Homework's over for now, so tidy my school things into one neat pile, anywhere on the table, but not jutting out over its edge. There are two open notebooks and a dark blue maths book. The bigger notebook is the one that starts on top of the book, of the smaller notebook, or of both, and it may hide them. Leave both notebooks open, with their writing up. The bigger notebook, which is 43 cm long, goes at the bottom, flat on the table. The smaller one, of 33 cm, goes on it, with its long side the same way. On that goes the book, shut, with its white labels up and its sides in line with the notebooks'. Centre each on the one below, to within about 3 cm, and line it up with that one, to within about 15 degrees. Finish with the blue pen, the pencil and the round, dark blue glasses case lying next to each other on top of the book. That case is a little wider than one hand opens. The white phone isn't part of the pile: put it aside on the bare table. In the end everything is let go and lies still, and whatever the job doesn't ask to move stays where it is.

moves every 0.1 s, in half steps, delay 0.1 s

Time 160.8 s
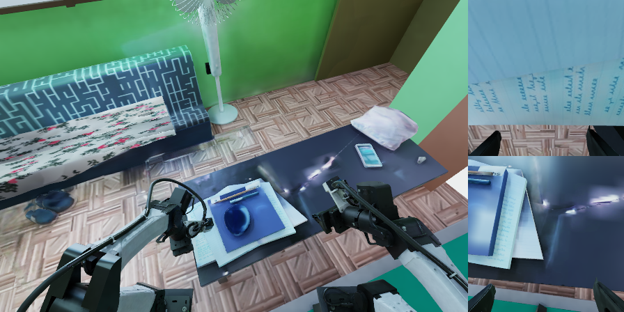C552 R568672329466578553588505548090 L450705313507600501533499406077

L502494500
hold
hold
hold
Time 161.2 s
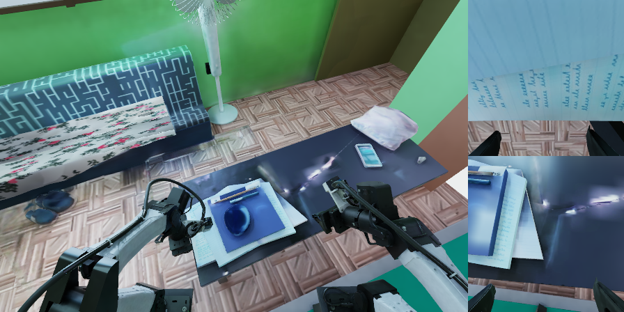C552 R568672329466578553588505548090 L451704313509600502533499406077

hold
L507500503
L513500506
L520500509
L526500512
L531498516
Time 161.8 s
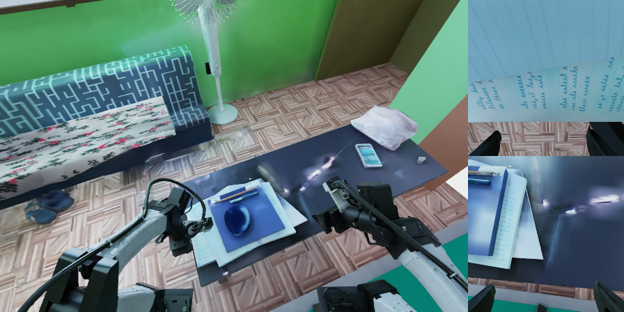C552 R568672329466578553588505548090 L451704313510599502533498406077

L534496521
L539494530
L544492534
L548492537
